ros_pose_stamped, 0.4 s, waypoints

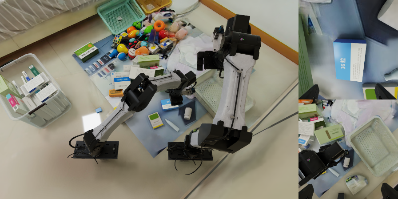R 277 -274 471, 48 -2 -88, -1 -100 2, 94. L 322 -169 104, 14 3 -99, -97 -20 -15, 80. Camera -165 -33 998, 47 1 -88, 2 -100 0
right_pose: {position: {x: 0.2773, y: -0.2742, z: 0.4710}, orientation: {x: 0.969, y: -0.004, z: 0.245, w: 0.009}}
right_gripper: {position: 0.0943}
left_pose: {position: {x: 0.3222, y: -0.1691, z: 0.1039}, orientation: {x: -0.773, y: 0.630, z: -0.048, w: 0.056}}
left_gripper: {position: 0.0798}

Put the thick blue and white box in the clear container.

right_pose: {position: {x: 0.2774, y: -0.2741, z: 0.4711}, orientation: {x: 0.969, y: -0.004, z: 0.246, w: 0.009}}
right_gripper: {position: 0.0946}
left_pose: {position: {x: 0.3204, y: -0.1719, z: 0.0842}, orientation: {x: -0.776, y: 0.626, z: -0.044, w: 0.058}}
left_gripper: {position: 0.0812}
